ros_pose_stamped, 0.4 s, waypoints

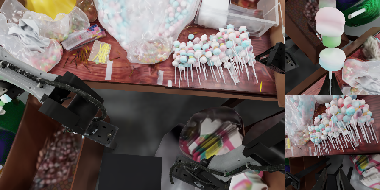R 391 -244 241, 34 46 -82, 16 -89 -43, 22. L -3 454 187, -10 24 -96, 29 93 21, 3. Camera -65 -25 814, 32 14 -94, 40 -92 0
right_pose: {position: {x: 0.3910, y: -0.2437, z: 0.2410}, orientation: {x: -0.954, y: -0.036, z: -0.187, w: 0.233}}
right_gripper: {position: 0.0217}
left_pose: {position: {x: -0.0028, y: 0.4540, z: 0.1865}, orientation: {x: -0.140, y: -0.981, z: -0.115, w: 0.068}}
left_gripper: {position: 0.0032}

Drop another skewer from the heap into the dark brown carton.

right_pose: {position: {x: 0.3912, y: -0.2437, z: 0.2409}, orientation: {x: -0.954, y: -0.037, z: -0.187, w: 0.233}}
right_gripper: {position: 0.0218}
left_pose: {position: {x: -0.0031, y: 0.4541, z: 0.1865}, orientation: {x: -0.140, y: -0.981, z: -0.114, w: 0.069}}
left_gripper: {position: 0.0219}
